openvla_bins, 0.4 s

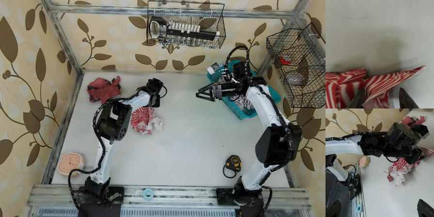R 160 -68 854, -95 9 30, 28 -22 94, 94. L -71 -36 1141, -6 8 100, 100 3 6, 41. Camera 961, 1 -55 -84

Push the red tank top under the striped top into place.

128 128 128 128 128 128 254 128 127 128 128 128 128 0
